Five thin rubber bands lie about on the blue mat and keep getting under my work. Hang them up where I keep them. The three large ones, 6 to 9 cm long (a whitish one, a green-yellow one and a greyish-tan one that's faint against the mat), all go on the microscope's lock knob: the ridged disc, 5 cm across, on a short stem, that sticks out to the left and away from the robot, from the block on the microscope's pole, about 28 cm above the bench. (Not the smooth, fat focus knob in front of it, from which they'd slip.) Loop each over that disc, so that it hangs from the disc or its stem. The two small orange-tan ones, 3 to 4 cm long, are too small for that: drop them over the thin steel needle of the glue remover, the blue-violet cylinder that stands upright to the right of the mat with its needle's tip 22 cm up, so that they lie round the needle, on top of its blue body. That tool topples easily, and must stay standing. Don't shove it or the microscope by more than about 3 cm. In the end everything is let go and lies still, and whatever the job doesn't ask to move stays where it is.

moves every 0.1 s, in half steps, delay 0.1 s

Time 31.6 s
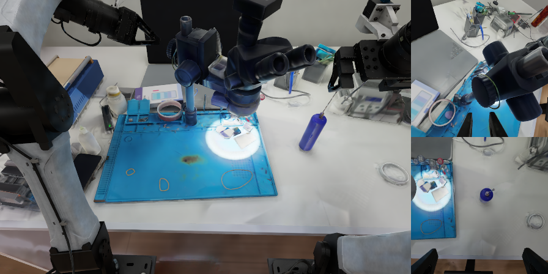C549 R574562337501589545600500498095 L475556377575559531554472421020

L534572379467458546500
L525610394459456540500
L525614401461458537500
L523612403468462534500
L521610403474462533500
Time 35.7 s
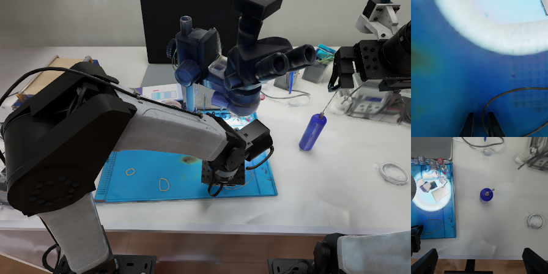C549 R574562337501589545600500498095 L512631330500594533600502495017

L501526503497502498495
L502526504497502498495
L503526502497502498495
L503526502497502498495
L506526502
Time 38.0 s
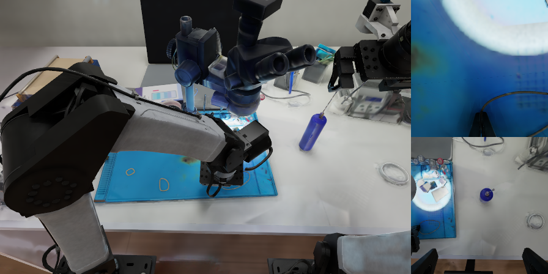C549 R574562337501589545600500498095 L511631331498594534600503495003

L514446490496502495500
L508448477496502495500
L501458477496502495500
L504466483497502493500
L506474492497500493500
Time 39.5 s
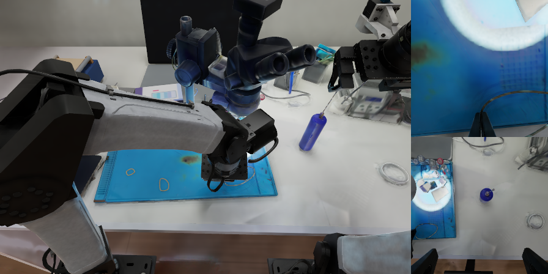C549 R574562337501589545600500498095 L512623328502595532600500494003

L488490490497506501500
L477476477494510498500
L435476471487522494500
L393486466479530491500
L364496506476528486500
L368492544476528479500
L397478583484526473500
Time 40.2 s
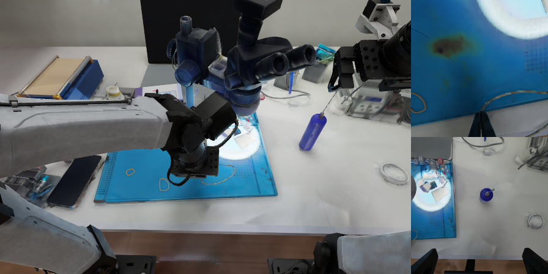C549 R574562337501589545600500498095 L495616328512596524599490490003

L420466596492528468500
L444446607503530466500
L452434619510530463500
L451434618515528462500
L448434614520528463500
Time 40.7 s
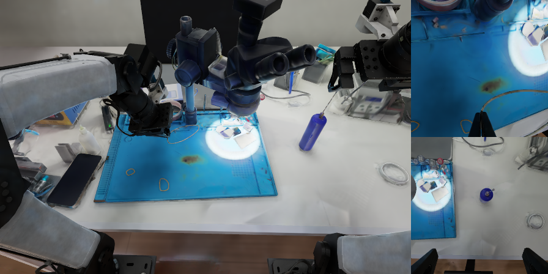C549 R574562337501589545600500498095 L475606353530592524595472488003

L449430610525528462500
L449424610531530460500
L452416609538532458500
L454410609543536457500
L469398602552542453500
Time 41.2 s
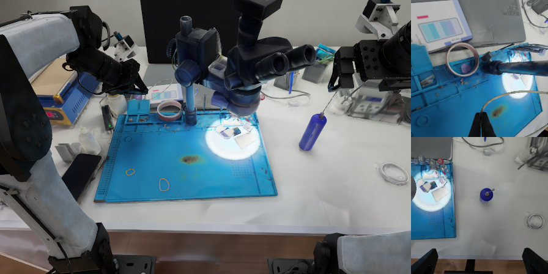C549 R574562337501589545600500498095 L459590379552577537586456473003

L484390597562548450500
L514394569562552450500
L536402548561552451500
L559426515548548457500
L568444499539542463500
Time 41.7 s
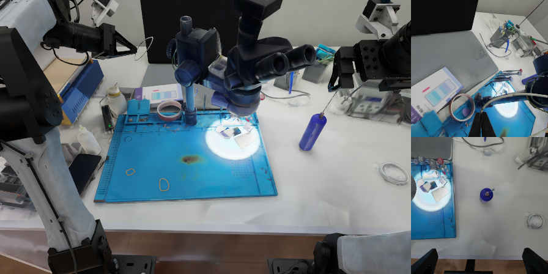C549 R574562337501589545600500498095 L455570396577547544564451440003

L570472491528532473500
L572492490518524481500
L565504485510516485500
L558492485510512488500
L549480487513510487500
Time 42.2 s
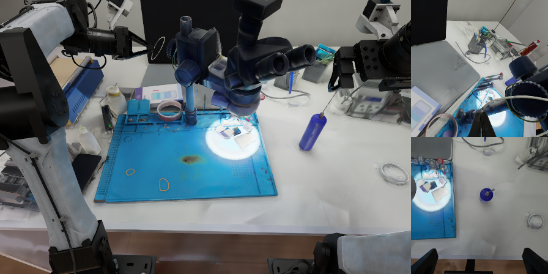C549 R574562337501589545600500498095 L468570394588533535548448429003

L547480490513512487500
L544490495510510488500
L543498497508510488500
L541502496508510488500
L541498496508512488500
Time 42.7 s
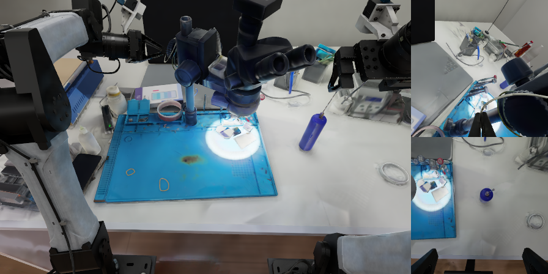C549 R574562337501589545600500498095 L476571393590529532543446427003

L542498494508512488500
L545498494508512488500
L542504492505512489500
L540500490507512490500
L527494492508510491500
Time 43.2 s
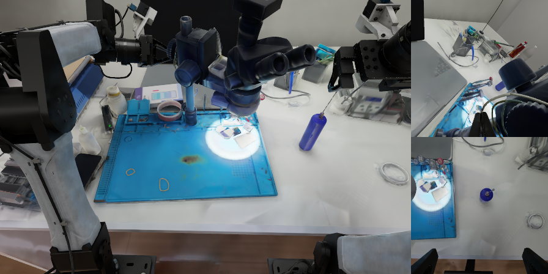C549 R574562337501589545600500498095 L483574393593526528538444427003

L516492494507508493500
L509492494507506493507
L507490493509506494500
L507492493508506496500
L507490493508508496500
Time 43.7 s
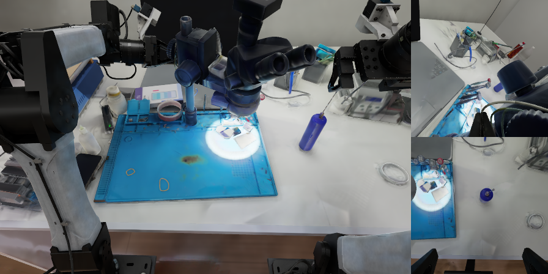C549 R574562337501589545600500498095 L485574393593524527536443426003

L506490492508506496500
L504492493507506497500
L503496495506504499500
L501496498
hold
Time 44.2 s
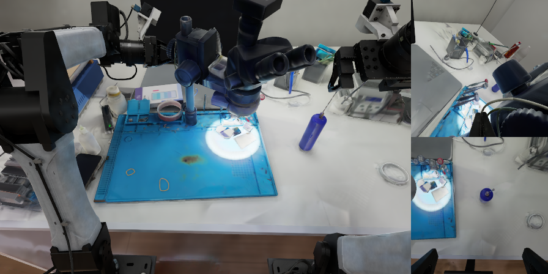C549 R574562337501589545600500498095 L486573392594522525533444424003

hold
hold
hold
R485490512504490498460 L499500504499498502514
R472478525506478494460 L497502508499498502506
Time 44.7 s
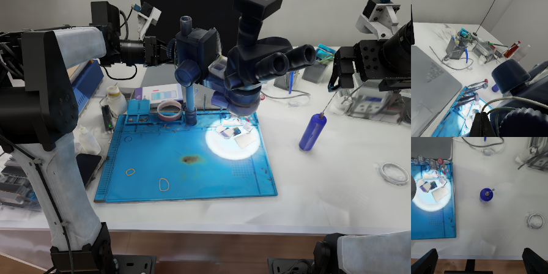C549 R574562337501589545600500499085 L486573392595521524532445423005

R454438522521466490460 L497502508
R444404516533458483462 L497502508
R432374486545452479471 L478500505
R422358465553448478490 L460498502
R407366445551438476500 L427494498499492512500
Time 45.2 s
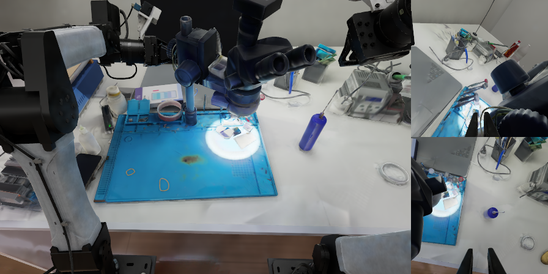C549 R564547341496580560597490520018 L486572392595522524532446422008

R394380442546430473500 L399496493502486523500
R373434467529422471500 L386502477501472546500
R359482493512418467500 L386512463498458565500
R356532515497424465500 L392512450490444577540
R358558531489432462500 L388498448492436581540
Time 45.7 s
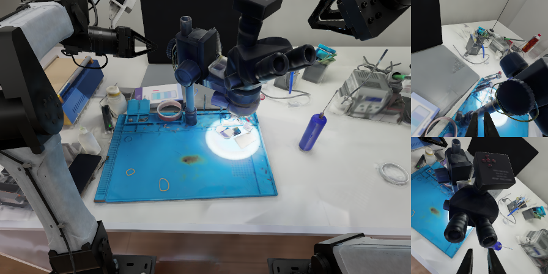C549 R537528332469564570572468562018 L468566389584537539552460424017

R362578531487442462500 L382504453489430579540
R365578523487446465500 L376518463485426574540
R371580511489450469500 L388536474480436559539
R375578504490452472500 L402544478479446543519
R374586498490454472500 L429546487480462527505
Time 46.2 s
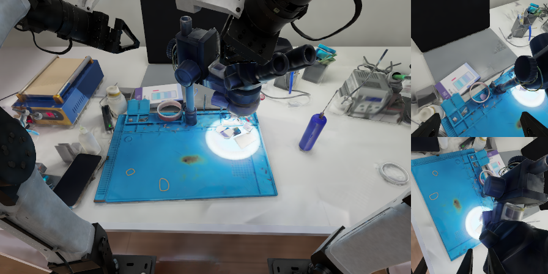C549 R508546336462582543532468589018 L453558380545563563584494446091

R374592496490454472500 L451542491482474517500
R377598486489456473500 L464534496486482510500
R382600482489458473500 L472530498489486505500
R387606476489458473500 L477526499491486503500
R392610472488460475500 L477524499491488503500
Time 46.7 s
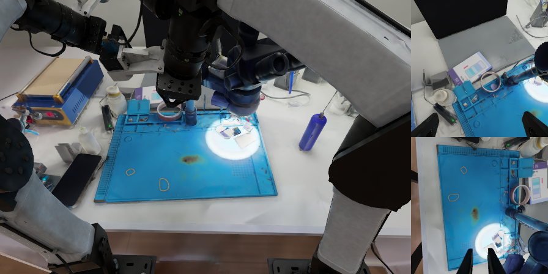C549 R482568333470593522497476597018 L448561378533569564589499454093

R399620467488460475500 L481516500492490502500
R403624465487462477500 L486512500496492499500
R408628465485464478500 L492508502
R409632467484464480500 L496506502
R416638478481468485500
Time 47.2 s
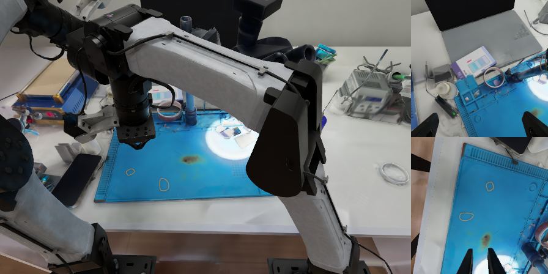C549 R462593328484598507471488595018 L446563378529572563591499459093

R423642490478470490500
R444620523478480500500
R461596551482490510500
R488562547485496512500
R506540545488500511500
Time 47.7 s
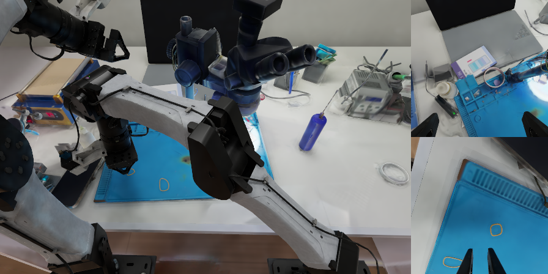C549 R449619331487599495458499591018 L446563378529572563591498459093

R507524519491498506500
R499512497492496504500
R494502484493494503500
R496502481494494501500
R499502480493496500500
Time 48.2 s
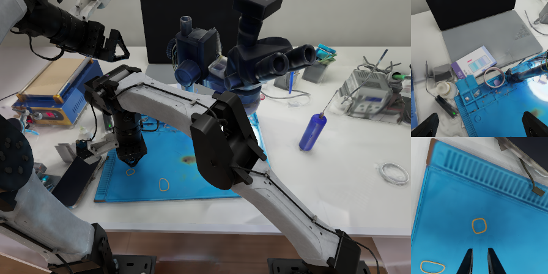C549 R451623338483598494461499592018 L446563378529572563591499459093

R500502481493496500500
R499500483496496499500
R501500488
R502496494
R501496498
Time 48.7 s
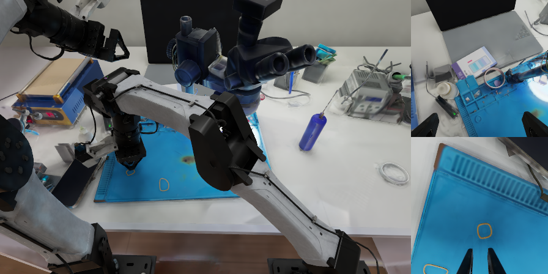C549 R450623335483598491459501591018 L446563378529572563591499459093

R503496502
R501494503
R501494503
R501494503
R501494503
R501494503
R501494503
R501494503
R501494503
R501496503
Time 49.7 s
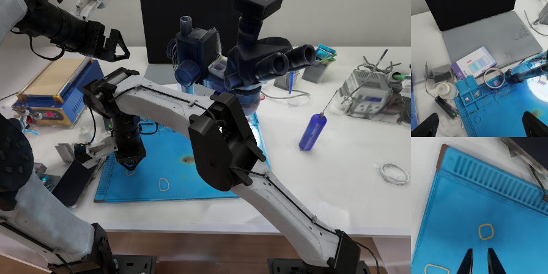C549 R450623335483598491458502591018 L446563378530572563591498459093

R501496503
R501496503
R501496503
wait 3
R493484500504500501500
R488470499510498499500
R483486496521504494500
R485522483527508484500
R503544499504520486500
R511532534484530499500
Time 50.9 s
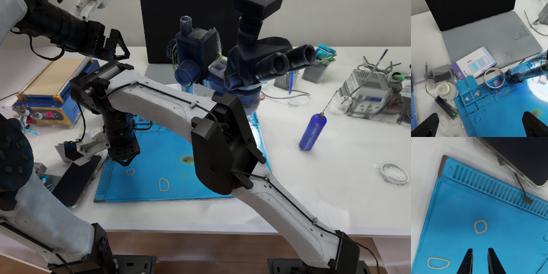C549 R448618334484599499458494591018 L446563378530572563591498459093

R509530552481528507500
R515556550480524501500
R514578512479512491500
R500576486483504489500
R493558478487500494500
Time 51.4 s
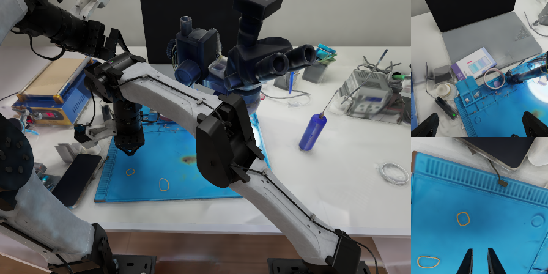C549 R450618343479598498471496596018 L446563378530571563591498459093

R495546482491500496500
R495544485492502494500
R495534489493502496500
R490522493
R493524496
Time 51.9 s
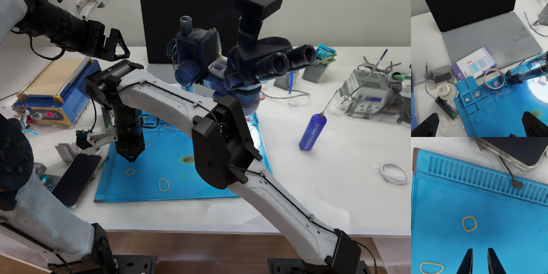C549 R449621341481598495472499596018 L446563378530571563591498459093

R501528496
R503520499
R503506499
hold
hold
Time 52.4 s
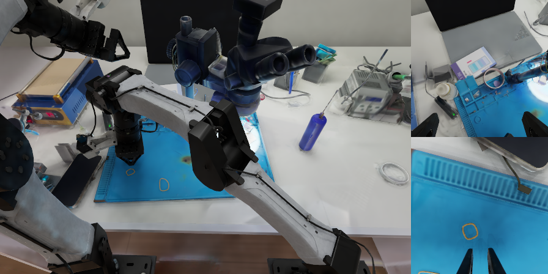C549 R449624340482598493472502596018 L446563378530572563591498459093

hold
R487514494502504501500
R476530486502508501500
R477534487502508501500
R479524496505506503500
R488514507505504503500
R491508513507504504500
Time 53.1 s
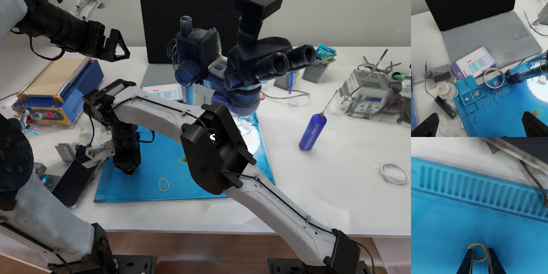C549 R447631337484598492475504597018 L446563378530572563591498459093

R492512512505502503500
R492518512505502503500
R494522513505500503500
R492524512505500503500
R494526513
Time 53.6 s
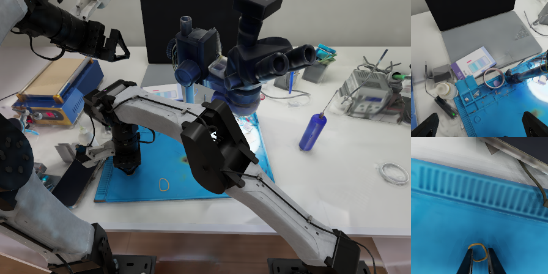C549 R447631337483598492475503597018 L446563378530572563591498459093

R495528511
R497530508503500502495
R498532506503500502495
R499532504503500499495
R501532503501500498495
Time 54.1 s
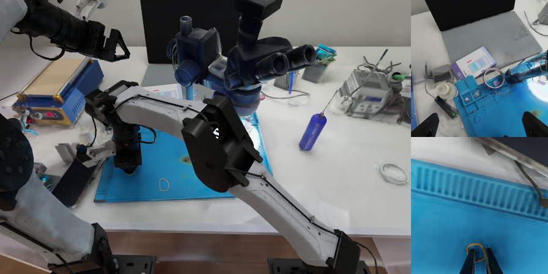C549 R447631337481598494475501597014 L446563378530572563591498459093

R502532501501500498495
R503532499
R501532498499500497495
R502532497499500494495
R503532499
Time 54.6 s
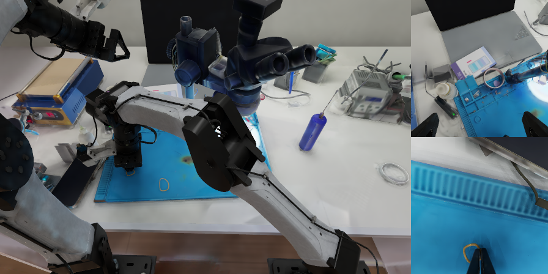C549 R447631338479598495476500597003 L446563378530572563591498459093

R503532499
R503532499
R503530499501500496509
R499512502
R496494502
R498472503
R499450502
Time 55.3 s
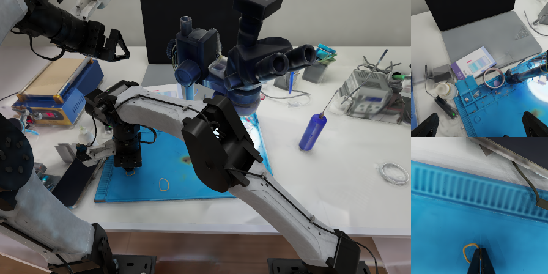C549 R446631338480598494476501597003 L446563378530572563591498459093

R511442502
R526440500
R530458498
R526464500
R518460505
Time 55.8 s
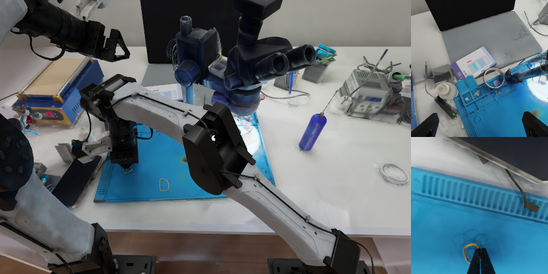C549 R446628338481598493476502597003 L446563378530572563591498459093

R513456506
R512454508
R509454508
R507454507
R503458507504498505500
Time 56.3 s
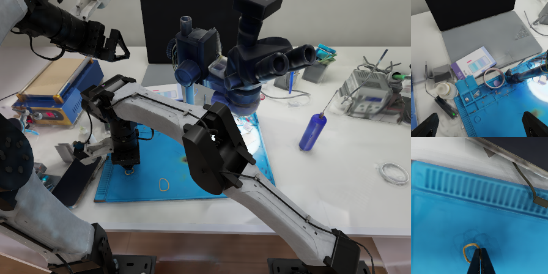C549 R447627337483598492476503597003 L446563378530572563591498459094

R500466507504498505500
R500482507
hold
R502508501
R501508498
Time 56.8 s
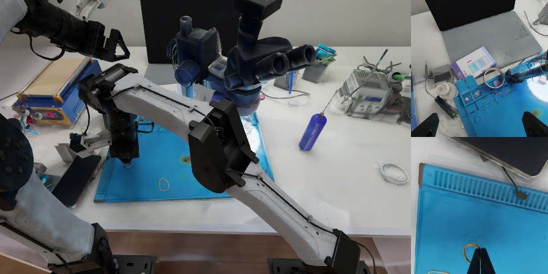C549 R447621338481598495475500597003 L446563378530572563591498459094

R498508499
R498512499
R498510499
R498510499
R498510499
R498510499
R498510499
R498510499
R498510499
R500510500
R500510500
R500508500
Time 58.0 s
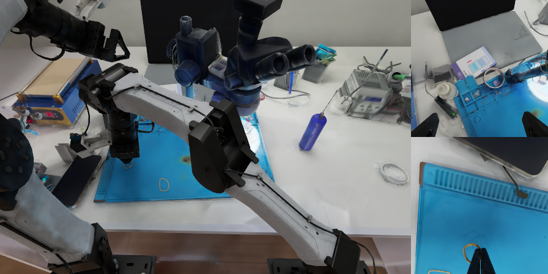C549 R447621338481598494475501597003 L446563378530572563591498459094

R501508498
R501506498
hold
hold
hold
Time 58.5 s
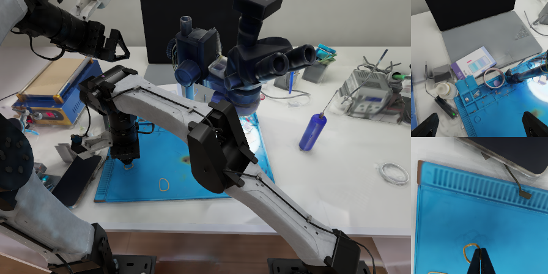C549 R448622338482598494475501597003 L446563378530572563591498459094

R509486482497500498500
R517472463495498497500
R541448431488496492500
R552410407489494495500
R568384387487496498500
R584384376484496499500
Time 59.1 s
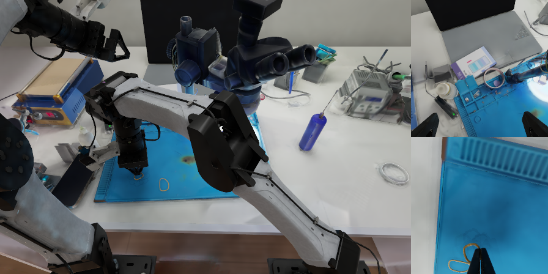C549 R457623328493599486474511596003 L446563378530572563591498459094

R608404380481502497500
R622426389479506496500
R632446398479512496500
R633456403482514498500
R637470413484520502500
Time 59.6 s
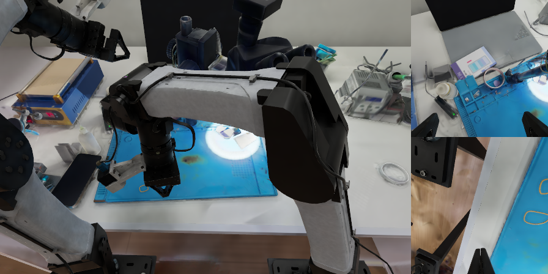C549 R482610305501596474476526594003 L446563378530572563591498459094

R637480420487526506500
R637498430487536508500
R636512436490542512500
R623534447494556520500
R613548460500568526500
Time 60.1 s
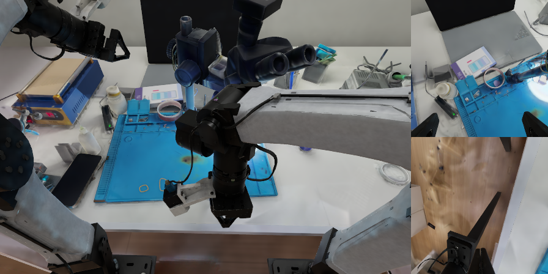C549 R514611289496594466496534594003 L446563378530572563591498459094

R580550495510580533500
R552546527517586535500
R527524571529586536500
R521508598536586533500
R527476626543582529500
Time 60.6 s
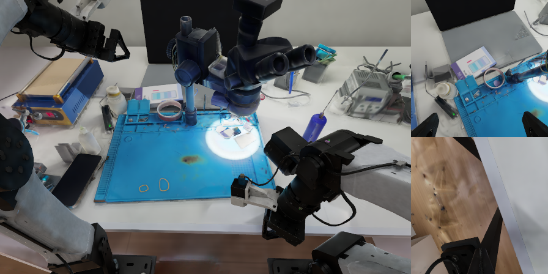C549 R534621290466593486544529585003 L446563378530572563591498459094

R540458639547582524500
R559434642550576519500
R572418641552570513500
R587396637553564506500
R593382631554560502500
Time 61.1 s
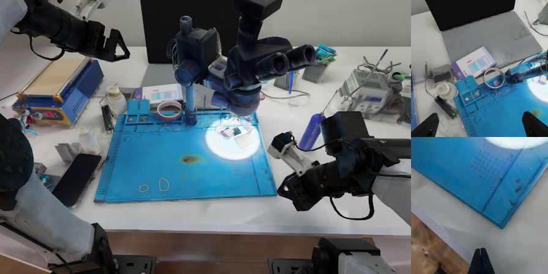C549 R546615314463587531583516554003 L446563378530572563591498459094

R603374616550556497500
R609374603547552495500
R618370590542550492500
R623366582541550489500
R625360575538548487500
